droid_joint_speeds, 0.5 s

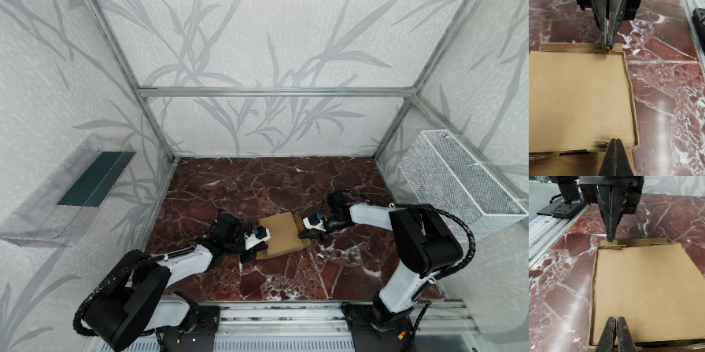R joints 15 105 52 -30 -64 -83, 252 -84 74, -19 89 -43, 98 20 -1, 0. L joints -28 82 23 13 41 30, 211 58 71, 14 -84 -53, -98 -19 5, 0. Camera -49 60 798, 64 0 -77, -1 -100 0

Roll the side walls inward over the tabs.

[0.00, 0.00, 0.00, 0.00, 0.00, 0.00, 1.00, -0.03, 0.08, 0.00, 0.09, -0.03, -0.02, 1.00]
